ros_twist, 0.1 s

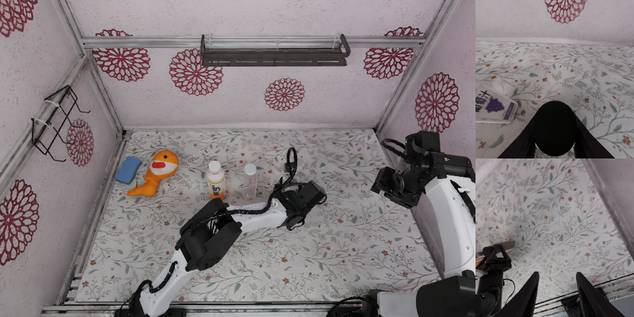R 276 -351 230, 36 -2 -93, -47 -86 -17, 52. L 395 -107 89, 86 0 -51, 1 -100 2, 41. Camera -130 59 878, 64 0 -77, -1 -100 0

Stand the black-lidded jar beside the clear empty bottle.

right_twist: {linear: {x: 0.000, y: 0.000, z: 0.000}, angular: {x: 0.00, y: 0.00, z: 0.00}}
right_gripper: {position: 0.053}
left_twist: {linear: {x: 0.042, y: -0.019, z: -0.030}, angular: {x: 0.02, y: -0.03, z: 0.02}}
left_gripper: {position: 0.030}
